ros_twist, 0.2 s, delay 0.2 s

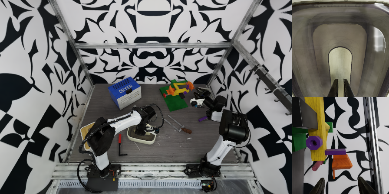R 491 -330 198, 85 52 0, 0 0 100, 54. L 228 77 62, 0 0 -100, -98 22 0, 10. Camera -115 53 894, 62 -1 -78, 0 -100 0

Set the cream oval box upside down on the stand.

right_twist: {linear: {x: -0.172, y: 0.095, z: 0.070}, angular: {x: 0.87, y: 0.63, z: 0.16}}
right_gripper: {position: 0.073}
left_twist: {linear: {x: 0.102, y: -0.105, z: 0.078}, angular: {x: -0.48, y: -0.50, z: 0.49}}
left_gripper: {position: 0.036}
